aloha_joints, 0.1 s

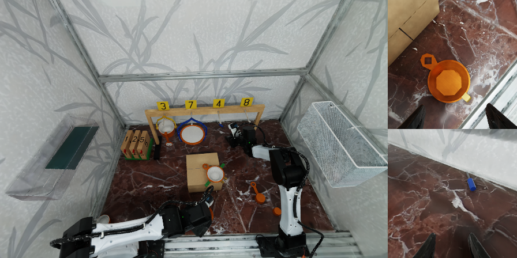R joints 9 130 80 19 -20 -11, 577 -162 49, 74 46 -49, 52 -86 -1, 37. L joints -73 70 42 -35 -10 -26, 108 41 87, 29 -38 -88, -71 -70 7, 73. Camera -54 50 869, 65 1 -76, -2 -100 -3
[-1.271, 1.224, 0.734, -0.606, -0.179, -0.459, 0.80, 0.149, 2.266, 1.391, 0.340, -0.347, -0.195, 0.40]

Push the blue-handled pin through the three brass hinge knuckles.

[-1.274, 1.223, 0.745, -0.636, -0.202, -0.458, 0.81, 0.141, 2.372, 1.579, 0.235, -0.333, -0.201, 0.40]
